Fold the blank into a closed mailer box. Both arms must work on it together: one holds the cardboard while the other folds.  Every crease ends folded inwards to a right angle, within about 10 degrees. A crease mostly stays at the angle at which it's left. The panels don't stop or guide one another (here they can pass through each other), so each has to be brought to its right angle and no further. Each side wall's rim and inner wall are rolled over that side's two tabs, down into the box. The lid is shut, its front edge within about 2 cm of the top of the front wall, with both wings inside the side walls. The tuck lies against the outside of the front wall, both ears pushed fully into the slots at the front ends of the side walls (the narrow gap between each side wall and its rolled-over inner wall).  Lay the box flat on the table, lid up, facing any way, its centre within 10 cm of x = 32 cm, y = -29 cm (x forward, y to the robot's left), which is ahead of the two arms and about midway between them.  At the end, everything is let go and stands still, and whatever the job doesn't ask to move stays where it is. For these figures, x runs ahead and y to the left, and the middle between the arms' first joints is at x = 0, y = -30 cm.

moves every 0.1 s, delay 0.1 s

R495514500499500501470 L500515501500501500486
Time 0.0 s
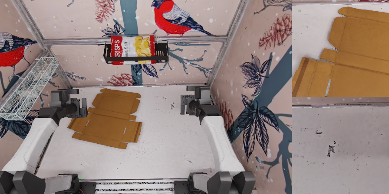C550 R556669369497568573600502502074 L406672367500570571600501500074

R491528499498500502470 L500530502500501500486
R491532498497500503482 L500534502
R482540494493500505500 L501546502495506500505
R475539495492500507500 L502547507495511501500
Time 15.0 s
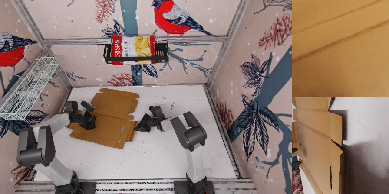C550 R477716364416551521549586488001 L407716373537580547579500439060

R530502495500499499499 L512497493499499500500
R541501491500497500499 L524493488499498500500
R548500486499496500499 L534491483499496500500
R549496483500494500499 L538488481500495501500
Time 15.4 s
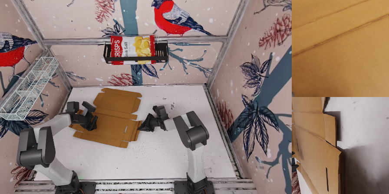C550 R483718365417552522550586487001 L409716372538580546579498439060

R548496479500492500499 L534490483501492502500
R546496477500491501499 L531493484501490503500
R546496474500490502499 L530497484500489503500
R546496473500490502499 L530498484500489503500
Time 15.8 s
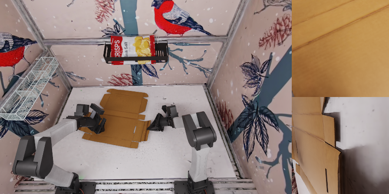C550 R500718365417553520551585489002 L426713365539580546579497438060

R545496473500490502498 L529499485500489502500
R544495475500490502498 L529499486501488502500
R543494478501490501498 L529500486501488502500
R543494480501490502498 L530501486502488502500
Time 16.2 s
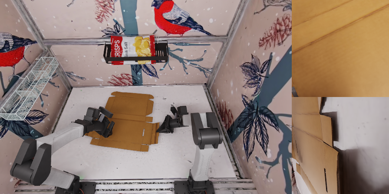C550 R515718361416553515552585490002 L439713359537581545580496441060

R542494481501490503498 L529502487502488502500
R540497480500490504499 L528502488502488502500
R525497480499491504499 L516500494502489502500
R517496481499492504499 L513503496502489502500
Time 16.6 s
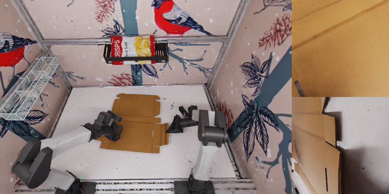C550 R530718359416554511553584494001 L451714352535581546582497443060

R512495484500493504499 L512505497502489502500
R511496488500494504499 L513507496502490503500
R510497491501496503499 L511508496501493503500
R508497493501496503499 L506509498500492503500
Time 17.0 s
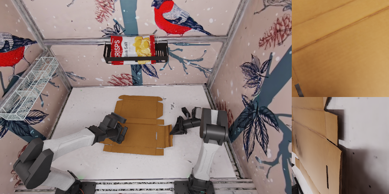C550 R535717356415553506552585497001 L457714350533581549585497447060

R506497494501496503499 L503509501501492503500
R505498496501496502499 L505508501501493503500
R505499496501497502499 L506507501501494502500
R504499496 L503506502501494502500
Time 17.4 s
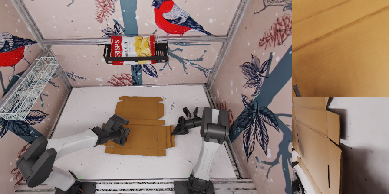C550 R536717355414551503551586498001 L460716348531581549586497450060

R502500497 L502506503502494502500
R501500498 L502507503502493502500
L502506503502494502500
L499507503501494503500
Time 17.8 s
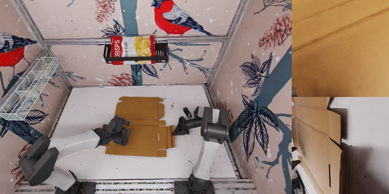C550 R537716355414551502551586498001 L462717348531581550587497452060

L497507503501494503500
L497507503501494503500
L497506503501495503500
L497505503501496503500
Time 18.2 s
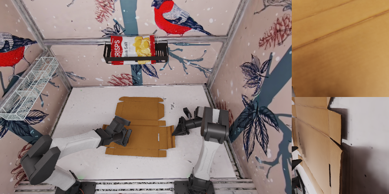C550 R537716354414551502551586499001 L462718348529581551589497454060

L497504503501497503500
L497504503501497503500
L497504503501497503500
L497503502501497502500
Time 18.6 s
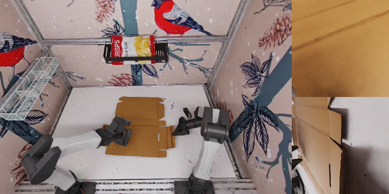C550 R537716354414551502551586499001 L462719348528581551590498455060

L499501502
L500499502
hold
hold
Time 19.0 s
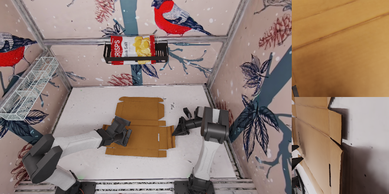C550 R537716354414551502551586499001 L461719348525581553591500458060

hold
L501502500
L501505500
L501507500
L500509499
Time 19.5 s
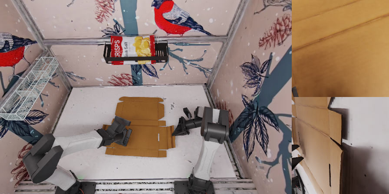C550 R537716354414551502551586499001 L462720349525581553591499458060

R498495500501504494499 L499510498
R496491499500507489499 L497511497
R494486498500507482499 L496510495
R494482500500505477499 L496508495
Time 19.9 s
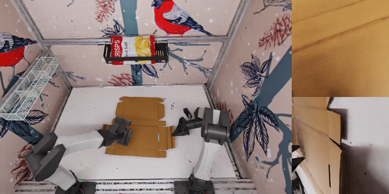C550 R537716353415553504553585497001 L463721350526580554591499458060

R492482501500504475499 L496507495
R492486499499504474499 L496507495
R496493499499504480519 L495507494
R500498499499504486519 L495507494
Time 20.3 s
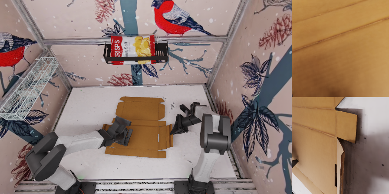C550 R533709353427569504569573497002 L463721350526580554591499458060

R503502500499504491517 L495507494
R504502501500503492500 L495506494
R503501501501503494500 L495507494
R503501501501502494500 L495507494
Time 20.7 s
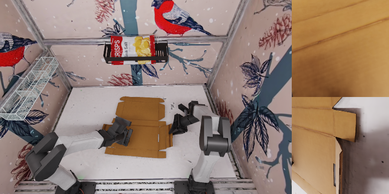C550 R533709353432573504573569495021 L463721350526580554591499458060

R501500501502502496500 L495506494
R495505500502501497500 L495506494
R489511499 L495506494
R486517499501501499500 L495506494497501501500
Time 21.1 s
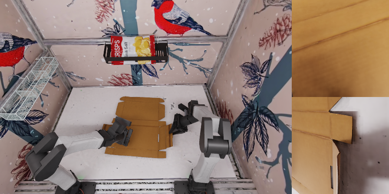C550 R533710353435576506575565495021 L463721350526580555591499458060

R485519501 L495506494497501501500
R485519504502503500500 L495506494
R485518506503503501500 L495507494497501501500
R489514506502502501500 L495506494497501501500
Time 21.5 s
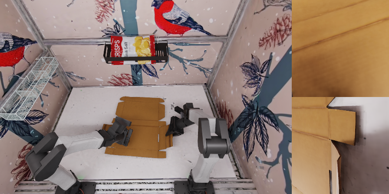C550 R528715352436576507576565495021 L463721350526580555591499458060

R497511506502502493500 L495506494497501501500
R503509505502503484500 L495507494497501501500
R505508503502503478500 L495506494497501501500
R505503502503503475500 L496506494497501501500
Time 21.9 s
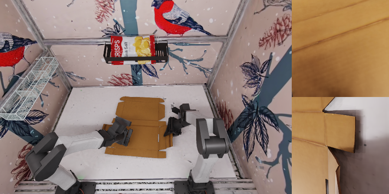C550 R526718353442581509581558495021 L463721350526580555591499458060

R506500502504504473500 L496506494497501501500
R507500503503505472500 L495506494
R508499503502505471500 L495506494497501501500
R509497503502505471500 L495506494497501501500
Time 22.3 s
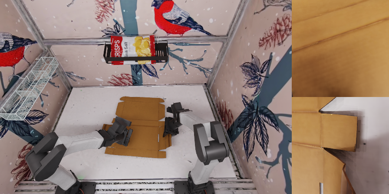C550 R526719353462591514592539497021 L463721350526580555591499458060

R509495502502504471500 L495506494497501501500
R510494501501504471500 L495506494497501501500
R511495499501504471500 L495506494497501501500
R511497499500504470500 L496506494497501501500
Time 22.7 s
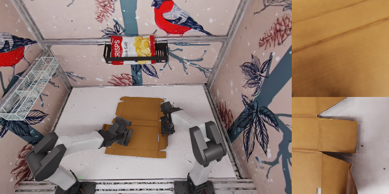C550 R525717354490597521599510498021 L463721350526580555591499458060

R512501496499503469500 L496506494497501501500
R512503495497503468500 L495506494497501501500
R512503495498503468500 L495506494497501501500
R512501495498502468500 L495506494497501501500
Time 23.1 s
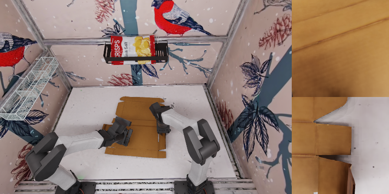C550 R525716355517595525599483496021 L463721350526580555591499458060

R511500495498501468500 L495506494497501501500
R511499495498501468500 L495506494497501501500
R511499495498501468500 L495506494497501501500
R511499495499500468500 L496506494497501501500
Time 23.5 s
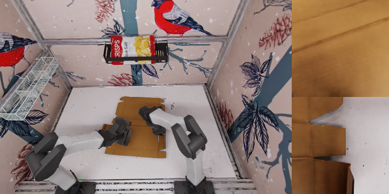C550 R525716355540587528591460496021 L463721350526580555591499458060

R510498495499500468500 L496506494497501501500
R510497496499499469500 L495506494497501501500
R509497496498500477500 L495506494497501501500
R510498496497500484500 L495506494497501501500
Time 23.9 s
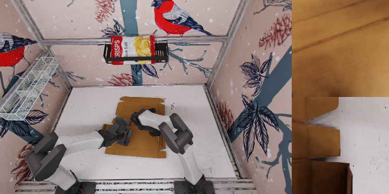C550 R525716355563571532575434495021 L463721350526580555591499458060

R510498496496501490500 L495506494497501501500
R509499496495501492500 L495506494497501501500
R507501497495501494500 L495506494497501501500
R506503497494501495500 L496506494497501501500
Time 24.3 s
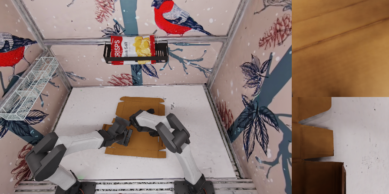C550 R526715355568565533571429494021 L463721350526580555591499458060

R505503497495500496500 L496506494497501501500
R503502497496500497500 L495506494497501501500
R502501497497500499500 L495506494497501501500
R501500498 L495507494497501501500
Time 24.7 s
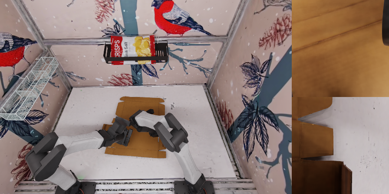C550 R527715355571564531568427496021 L463721350526580555591499458060

L496506494497501501500
L495506494497501501500
L495507494497501501500
L495507494497501501500
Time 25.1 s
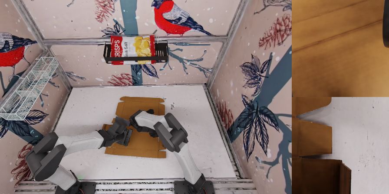C550 R527715354571563530567426497021 L463721350526580555591499458060

L495506494497501501500
L495506494497501501500
L495506494497501501500
L496506494497501501500
L496506494497501501500
L496506494497501501500
L495506494497501501500
L495506494497501501500
L495506494497501501500
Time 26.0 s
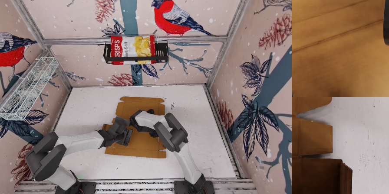C550 R527715354571564529567426498021 L463721350526580555591499458060

L495506494497501501500
R496501498501502507517 L496506494497501501500
R493501496502503514517 L495506494497501501500
R491496496503503522530 L495506494497501501500
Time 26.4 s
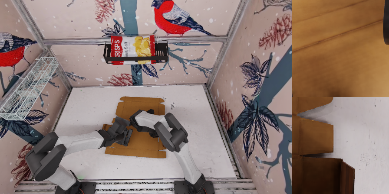C550 R527716354570565528569427498034 L463721350526580555591499458060

R490489498504502527518 L495506494497501501500
R489481499504501529521 L495507494497501501500
R488479500505500530508 L495506494497501501500
R490478496504499529509 L496507494497501501500
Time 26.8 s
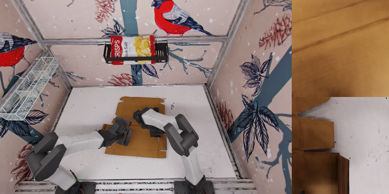C550 R525712352554580527584446493065 L463721350526580555591499458060

R491476492503498528500 L496507494497501501500
R490474488503498528500 L495506494497501501500
R489474484503498528500 L495506494497501501500
R492482474502498528485 L495506494497501501500
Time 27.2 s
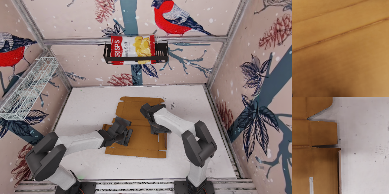C550 R524706351533590530594468491069 L463721350526580555591499458060

R495489466500498528485 L496506494497501501500
R498497458499498526492 L495506494497501501500
R498500456500498524508 L495506494497501501500
R496501461501498521500 L495507494497501501500
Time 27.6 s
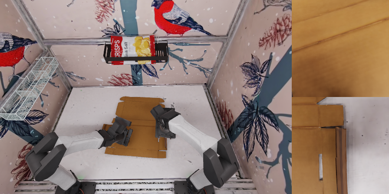C550 R524701342508595531599494491056 L463721350526580555591499458060

R495509464501498521500 L495506494497501501500
R495517467501499523500 L495506494497501501500
R496518474500500519500 L495506494497501501500
R495519483500500521500 L496507494497501501500
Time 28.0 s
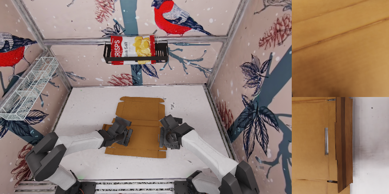C550 R525704327486594531598517492055 L463721350526580555591499458060

R491519495502499524500 L496506494497501501500
R491521499503499527500 L495506494497501501500
R490519499503497528500 L495506494497501501500
R488509502505496521500 L495506494497501501500
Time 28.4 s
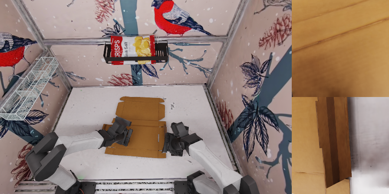C550 R526710324470591529593535488055 L463721350526580555591499458060

R488504504506495522500 L495506494497501501500
R488503504507495523500 L495506494497501501500
R492504502505496519500 L495507494497501501500
R493506498504496512500 L496507494497501501500
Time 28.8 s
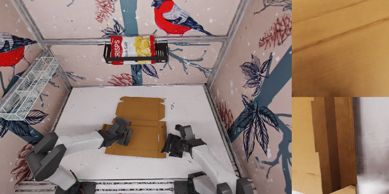C550 R524714325450581531583555488055 L463721350526580555591499458060

R493506499503496506500 L496506494497501501500
R495507498502497503500 L495506494497501501500
R498510497 L495507494497501501500
R499511496 L495506494497501501500
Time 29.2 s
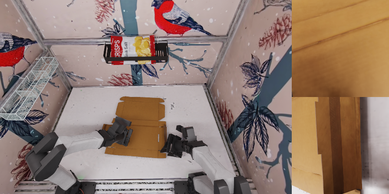C550 R523715326442575532577563492055 L463721350526580555591499458060

R500512495 L495506494497501501500
R500512495 L495506494497501501500
R500510495 L495506494497501501500
R500510495 L496506494497501501500
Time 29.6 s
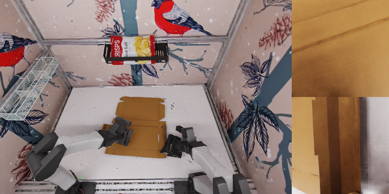C550 R522716326441575532577564492055 L463721350526580555591499458060

R500509495 L496506494497501501500
R501508495 L496506494497501501500
R501507495 L495507494497501501500
R501507494 L495506494497501501500
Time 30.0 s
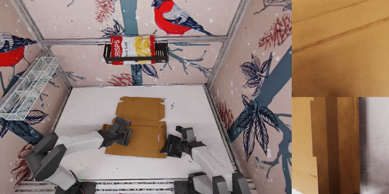C550 R522717326441574532577564493055 L463721350526580555591499458060

R500507494 L495506494497501501500
R500506495 L495507494497501501500
R500503498 L495506494497501501500
R500501500 L495506494497501501500
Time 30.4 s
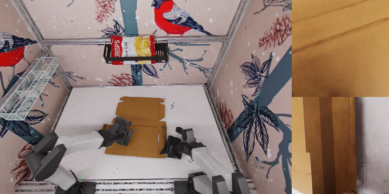C550 R523718325441575531577564492055 L463721350526580555591499458060

L495506494497501501500
L495506494497501501500
L495507494497501501500
R496501500 L496506494497501501500
R491501500 L496506494497501501500
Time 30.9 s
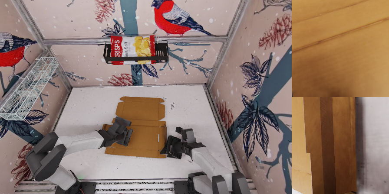C550 R522718325441575531577564493055 L463721350526580555591499458060

R487501501 L495506494497501501500
R487501503 L495506494497501501500
R492501506499505499500 L495506494497501501500
R494500506499505500500 L496506494497501501500
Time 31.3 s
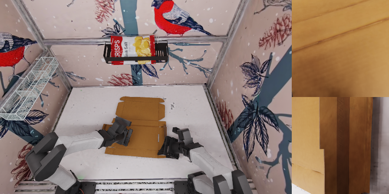C550 R519718324440574530577564496055 L463721350526580555591499458060

R498499505499505500500 L495507494497501501500
R500499505499505499500 L495506494497501501500
R499495504499504499500 L496506494497501501500
R498491504499504499500 L496506493497501501500
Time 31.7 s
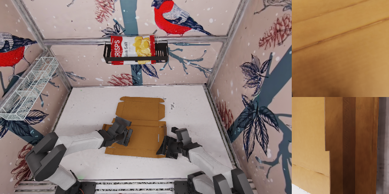C550 R517718324440574530576564496055 L463721350526580555591499458060

R495487505500504499500 L496506494497501502500
R493483506500504499500 L496506494497501502500
R492480508500504499500 L496506494497501501500
R491479509500505499500 L495506494497501501500
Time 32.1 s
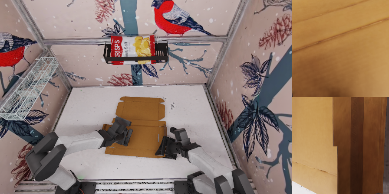C550 R515717323440574529577564496055 L463721350526580555591499458060

R492481509500505499500 L495506494497501501500
R492484509500505499500 L496506494497501501500
R495486508500505500500 L496506494497501502500
R495488509500505500500 L496506494497501502500
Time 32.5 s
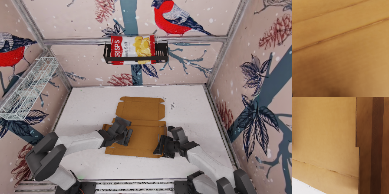C550 R512714324440574529577564496055 L463721350526580555591499458060

R494488509500505500500 L496506494497501502500
R493488509500504500500 L496506494497501501500
R492488510501504500500 L495506494497501501500
R493488511501504500500 L495506494497501501500
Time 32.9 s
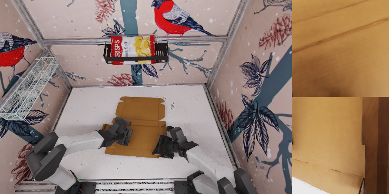C550 R511714323440575529577563495055 L463721350526580555591499458060

R493489511501505500500 L496506494497501501500
R495489512501505500500 L496506494497501502500
R496489512501505500500 L496506494497501502500
R497489513502504500500 L496506494497501501500
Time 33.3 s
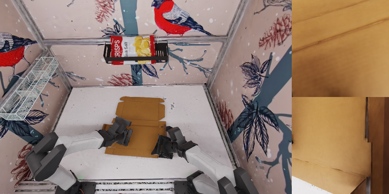C550 R510714323441576528578563494055 L463721350526580555591499458060

R497489513502504500500 L496506494497501501500
R497489513502504500500 L496506494497501501500
R498490510502503501500 L496506494497501501500
R499495505 L496506494497501501500
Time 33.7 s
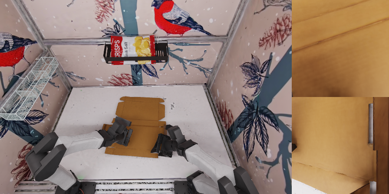C550 R509713325441575530577563494055 L463721350526580555591499458060

L496506494497501502500
L496506494497501502500
L496506494497501501500
L495506494497501501500
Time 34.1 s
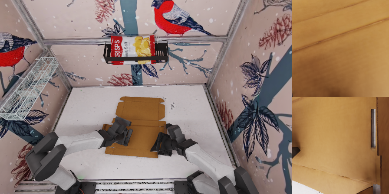C550 R509711326441574532577564493055 L463721350526580555591499458060

L496506494497501501500
L496506494497501501500
L496506494497501502500
L496506494497501502500
L496506494497501501500
L495506494497501501500
L496506494497501501500
L496506494497501501500
L496506494497501502500
L496506494497501502500
L496506494497501501500
L495506494497501501500
L495506494497501501500
L496506494497501501500
R509497498 L496506493497501502500
R517494498 L496506493497501502500
R517479504 L496506494497501501500
R511465508 L495506494497501501500
R505462520500495501500 L495506494497501501500
